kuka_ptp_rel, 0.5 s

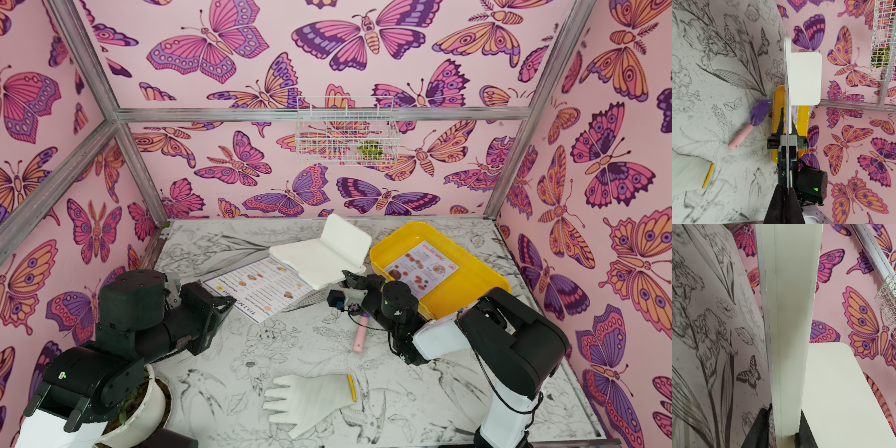R joints 37 102 34 62 1 -60, 377 -31 157, 81 57 -12, 37 -35 86, 12. L joints -19 40 59 -50 14 -76, 210 191 316, 70 -49 -51, 37 -36 86, 0. Camera -130 25 852, 70 -4 -71, -4 -100 2

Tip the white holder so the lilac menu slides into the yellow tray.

R: GRIP(0.0)
L: PTP_REL {A1 5.29, A2 4.09, A3 -2.55, A4 5.72, A5 8.07, A6 2.67}
L: GRIP(0.0)
